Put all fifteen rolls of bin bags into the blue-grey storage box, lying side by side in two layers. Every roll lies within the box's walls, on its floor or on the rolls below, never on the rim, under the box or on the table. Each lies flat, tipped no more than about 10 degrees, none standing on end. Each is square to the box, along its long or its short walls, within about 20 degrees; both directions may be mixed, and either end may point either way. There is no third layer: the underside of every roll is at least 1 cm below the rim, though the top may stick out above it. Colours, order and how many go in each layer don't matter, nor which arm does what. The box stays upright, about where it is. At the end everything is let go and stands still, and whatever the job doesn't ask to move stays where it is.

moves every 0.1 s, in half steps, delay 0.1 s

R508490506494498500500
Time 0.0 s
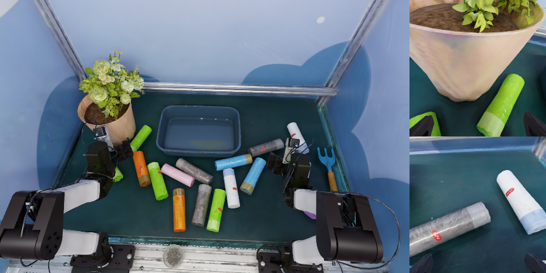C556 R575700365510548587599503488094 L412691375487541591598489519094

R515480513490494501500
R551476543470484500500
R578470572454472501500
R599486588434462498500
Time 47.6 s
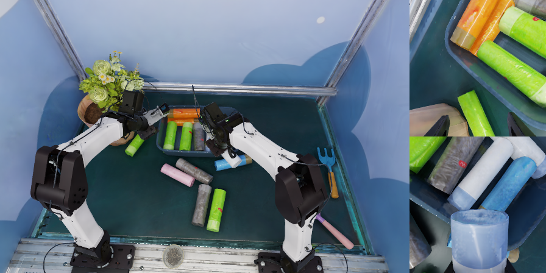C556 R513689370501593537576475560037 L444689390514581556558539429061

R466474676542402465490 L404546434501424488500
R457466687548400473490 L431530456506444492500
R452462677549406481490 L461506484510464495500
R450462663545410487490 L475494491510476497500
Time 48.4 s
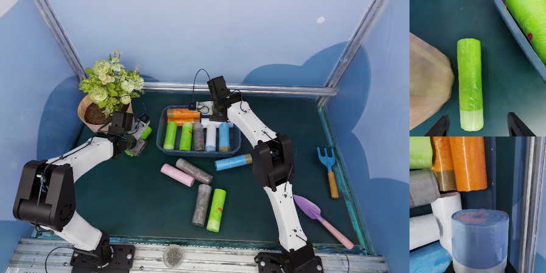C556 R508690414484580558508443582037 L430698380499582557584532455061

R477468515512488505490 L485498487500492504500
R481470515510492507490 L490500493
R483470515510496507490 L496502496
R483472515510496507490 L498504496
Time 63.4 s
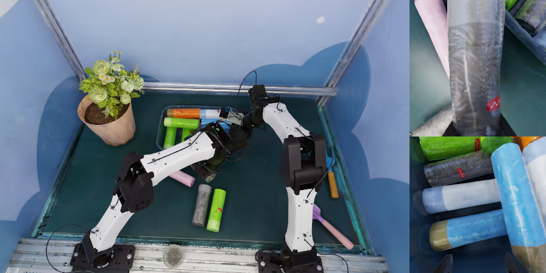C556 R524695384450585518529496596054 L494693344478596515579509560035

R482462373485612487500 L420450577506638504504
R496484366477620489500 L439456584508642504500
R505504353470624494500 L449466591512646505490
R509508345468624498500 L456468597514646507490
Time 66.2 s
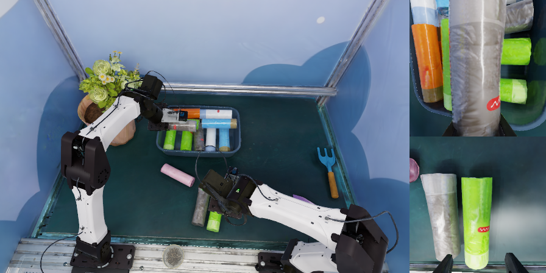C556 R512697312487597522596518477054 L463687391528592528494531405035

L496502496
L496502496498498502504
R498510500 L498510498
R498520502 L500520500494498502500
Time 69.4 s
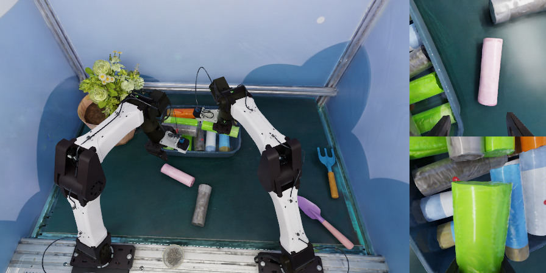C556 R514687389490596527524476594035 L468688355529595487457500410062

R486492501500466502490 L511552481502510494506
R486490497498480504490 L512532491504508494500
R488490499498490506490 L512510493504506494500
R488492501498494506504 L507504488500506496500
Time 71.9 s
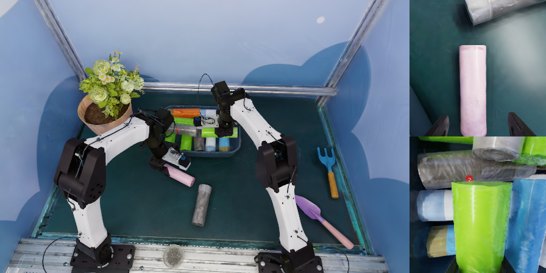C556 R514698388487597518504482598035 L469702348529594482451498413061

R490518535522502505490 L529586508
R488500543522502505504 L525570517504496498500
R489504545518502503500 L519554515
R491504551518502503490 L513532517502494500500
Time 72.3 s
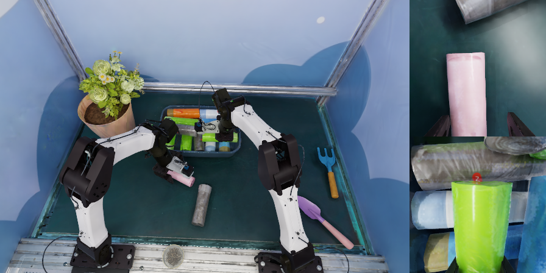C556 R514702387486597520504480598035 L471712347530594482450499414061

R493504556516502503490 L509522512
R495504550514502501490 L504522508
R497506544512502501504 L504522506
R500506528510502499500 L502522504498496502495
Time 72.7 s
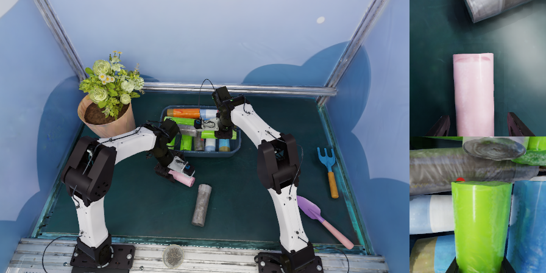C556 R513702391484596524505476597035 L472713348531594484450501413061

R498506526508502500490 L502522504498496502495
R499506524508502500490 L502514502498496502470
R499508520506502498490 L500504502498498502472
R501504518506502498514 L500460500500498500486
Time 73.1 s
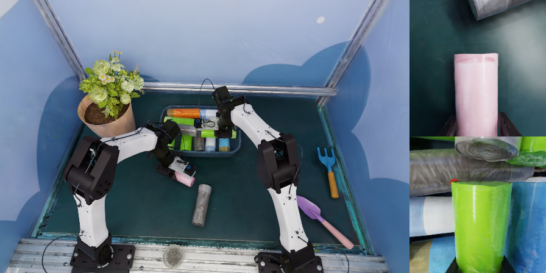C556 R513702392484595526505475597035 L473715348531594484452501413039

R501502518506502498512 L498422500500500502493
R512474505504504500507 L499378518502492500493
R525442488500506500500 L500340542508486496493
R553410441496528502508 L499340586516466493490
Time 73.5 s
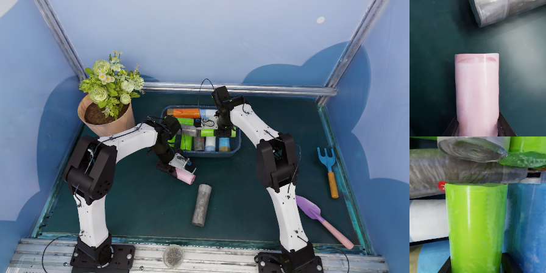C556 R513703395484595528506473596046 L474707350530594483453499412035

R578382393492550506508 L493358619520450493490
R590386332489576511500 L486406637520438495504
R587402303489596517500 L484452641516436497500
R554444294489608521500 L486492607508448502500
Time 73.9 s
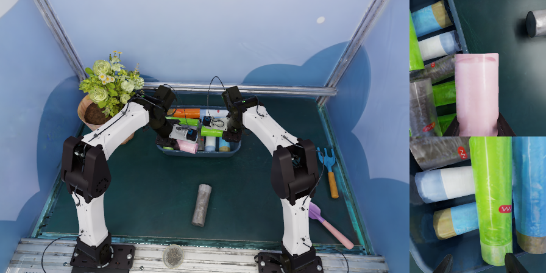C556 R524691380489595528529476593054 L476686369538592503473514405034

R522476302489616525500 L491500583508460502500
R479494313492620527506 L491490555510474501500
R455500318494624528506 L492476541512484499500
R424516330500628528515 L494474534512490499500
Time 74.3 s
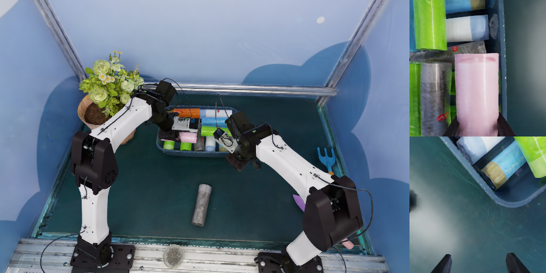C556 R526687349494596529573485567058 L475689378535593507490512401034

R404534339502634528513 L494476530512494499500
R385552355503632524507 L492480529510494499500
R370562367505632522500 L491482525510496499500
R392558398505614516500 L493484522508496500500
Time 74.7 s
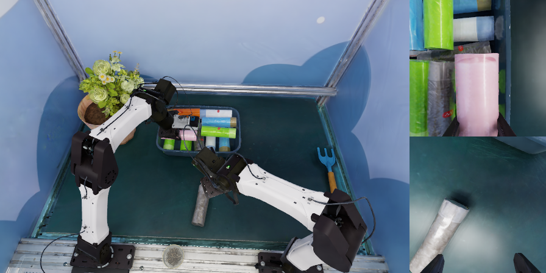C556 R508692327496595530596495527072 L475688379535593510492513401034

R416538429509596512500 L495490514506498500500
R462506464511570509500 L500494508
R506484492510546505500
R530478504508530500500
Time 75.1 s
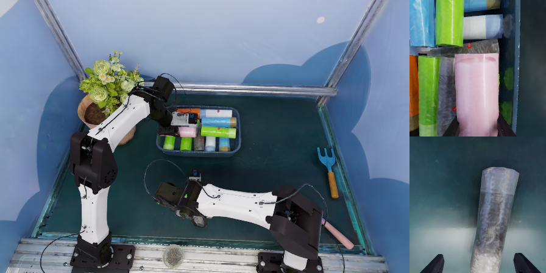C556 R490701315501595531600502491072 L474686382535593513494516402034

R530480500506516496500
R530480498506510494500
R530482498504506492500
R526482496504504492500
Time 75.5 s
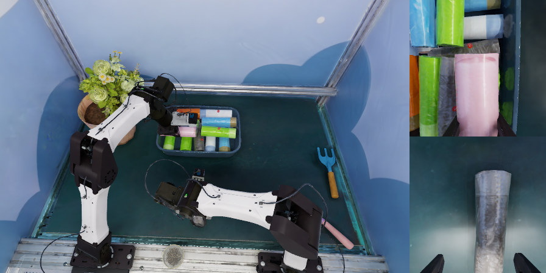C556 R491700315503595533598503482072 L474686382535593513494516402034

R520484495
R512486497
R506492498
hold
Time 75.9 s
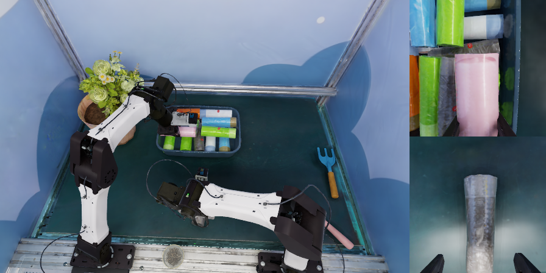C556 R494698315506594534598501480072 L474686382535593513494516402034

hold
R496500498
R496500500
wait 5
R500512506 L500510498
R501520512 L502520498496500500500
R503550524 L502552496494498500500
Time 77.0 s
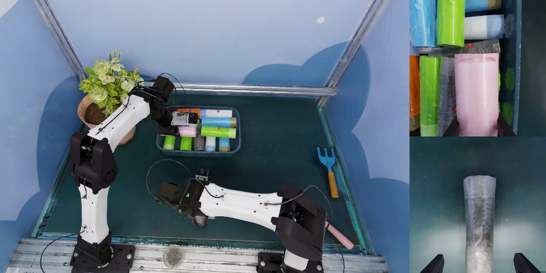C556 R494698315506594534598501480072 L475686382535592514494517402034

R512582537498498498500 L500584492490498503500
R516602537 L499600490490498503500
R512608531496496496500 L502596494494498500500
R501580520 L504566500
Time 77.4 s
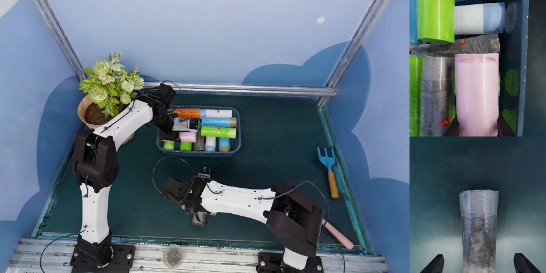C556 R496706321506594535598501480072 L474697381534593510494513401034

R497556512 L504538502
R496536504 L504516502
R502532498 L502512496
R510532493494500496500 L500512492
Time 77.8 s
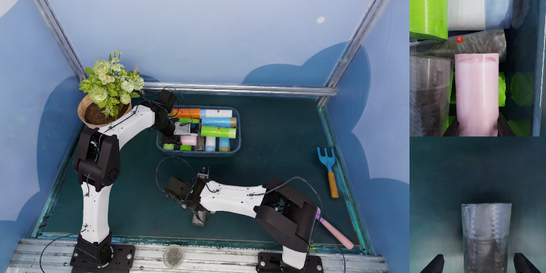C556 R494711324503593536598504481072 L475702382535593512495515401034

R514534491494500494500 L499512488
R516534491494500492484 L497512486
R514530491494500494484 L497512486494500500500
R506510500496496496464 L497508488494500500514
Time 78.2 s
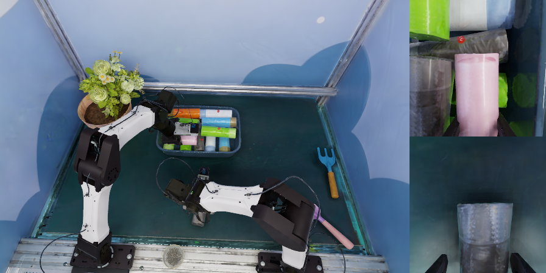C556 R495714323505593535598502481061 L475703382535593512495515401034

R502494506498494500472 L500500492496500500512
R506454536500470498486 L492472492496500500507
R512416565500444494489 L482444493
R518372607504414492490 L465404484498496496508
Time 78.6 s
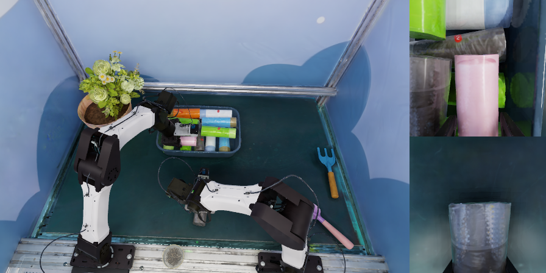C556 R497715325506594532599498488039 L474703382534593511495514401046

R514336627508390494490 L448372475500490494508
R508340632510370493490 L418374435499464480505
R511364626511358489490 L400384398498442468500
R513414615511352485490 L379422383499418456500
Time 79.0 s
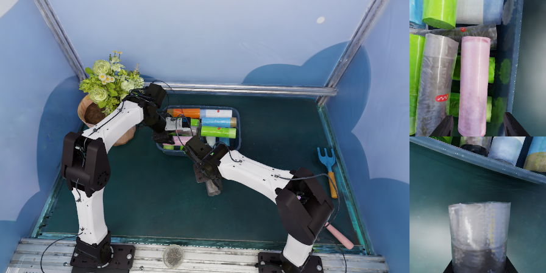C556 R503695347494594534595495531039 L466690376537592513506511401053

R511454612511350485490 L374450407505404448500
R504484610509352485490 L369472452517396445506
R500494606511354489490 L365482480525394444506
R491484585512372497490 L375486517531408452514
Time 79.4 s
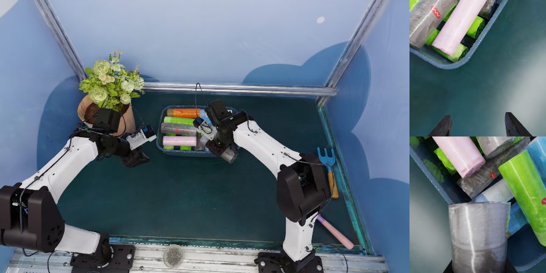C556 R509689369481594528557487581038 L442686356544584532555503417057

R488476563512392503490 L386486545534422462511
R481474525508424506490 L427480556529452474506
R478476501504448506490 L457478549523472485500
R479480487500470506490 L484472535520488493500
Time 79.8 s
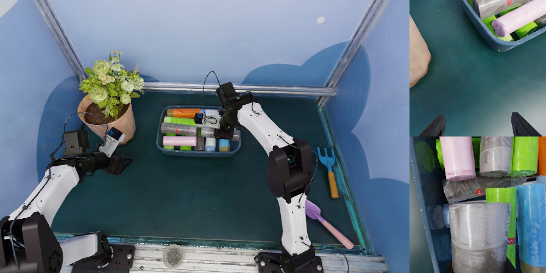C556 R511689382472594521514482597038 L425688358539572557584498446069

R479480491500482508490 L491480523514494495500
R480482495500490508490 L495488512508498498500
R482482497500494508490 L494490508506498500500
R482482499500494508490 L494492506
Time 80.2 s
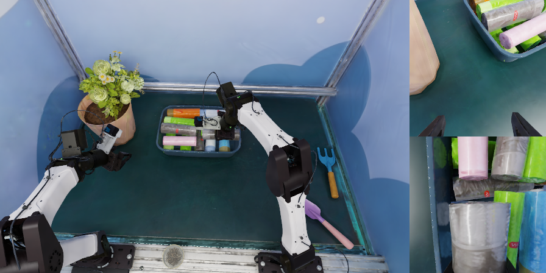C556 R511689381471594518506483598038 L424686361539568562585498448069

R484484501500496508490 L494494506
R488490499 L494494506
R492496498 L494496504
R496500498 L496498502
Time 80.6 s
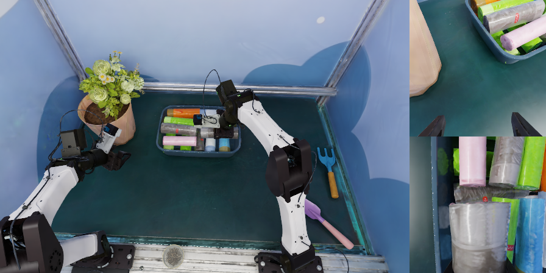C556 R509687381467593518505483598038 L424685361539567563586499449069

hold
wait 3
R500508500498502500490
R500518498494500500490
R500550496490500501490
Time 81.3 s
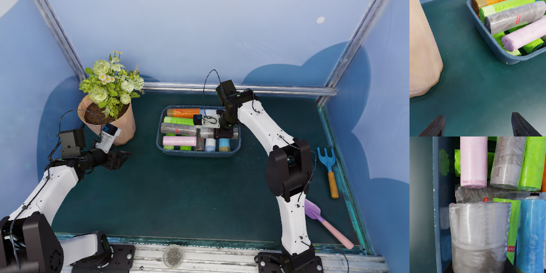C556 R509687381467593517504483599038 L423685362539567563586499449069

R498576496486500501490
R498588494490500501490
R500594496492500500490
R502568498
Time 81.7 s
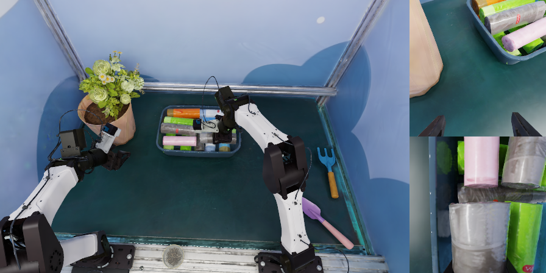C556 R508697380467594511504490599038 L423685362539567563586499449069

R498540506
R498518506
R500510504
R504512498
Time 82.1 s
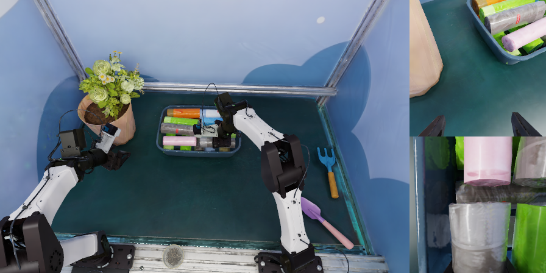C556 R508703380467594511504489599038 L423685362539567563586499449069

R504512494
R506514494
R506512494
R506508494498502498514
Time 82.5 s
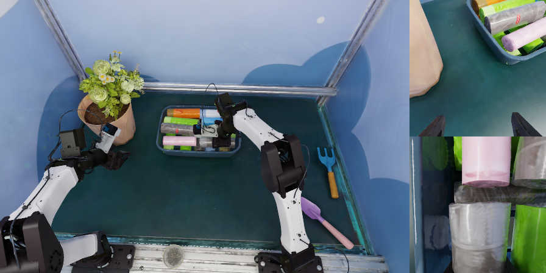C556 R507703380466594511504489599038 L423685362539567563586499449069

R504500498500502500510
R504470498500502500506
R504438498
R510390497500506504506
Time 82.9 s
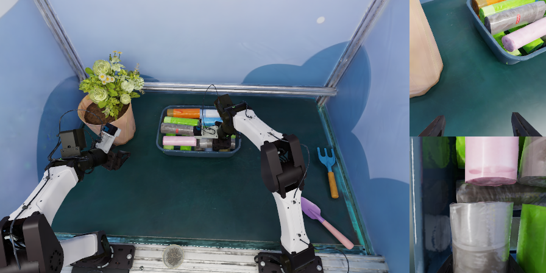C556 R508704379467594510504490599048 L423685362539567563586499449069

R516352495501512510506
R547342477500532528500
R576342459497550544500
R593374450499564558500
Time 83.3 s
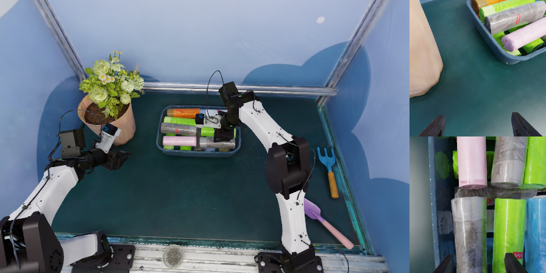C556 R511688380461591514513491599053 L423685362539567563586499449069

R588406461506572566500
R555446479509558558517
R526460502515542545517
R501460522518524529508
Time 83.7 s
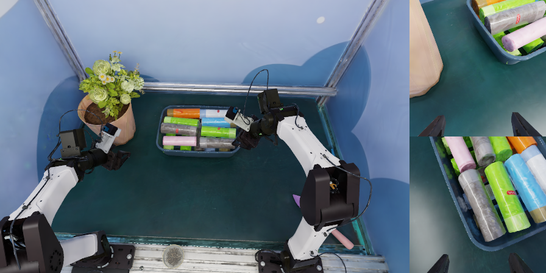C556 R528678370446579528548501588066 L423685362539567563586499449069

R493464520515512517500
R491462517513504511500
R493466510510502507500
R494470504510502505500
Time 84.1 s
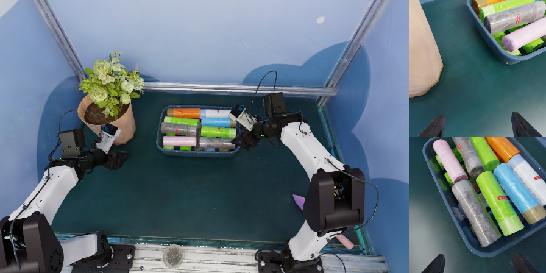C556 R527676372442574535553503584070 L423685362539567563586499449069

R496472504508502504500
R496476502508500502500
R498486500
R498494502
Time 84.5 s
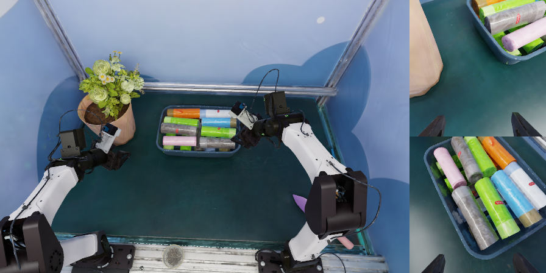C556 R527673372441571537554501584070 L423685362539567563586499449069

hold
hold
hold
hold
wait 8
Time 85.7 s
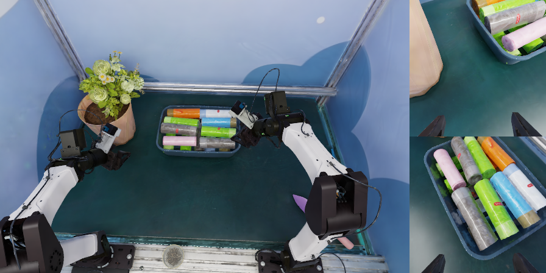C556 R527673373441571538554500584070 L423685362539567563586499449070

done
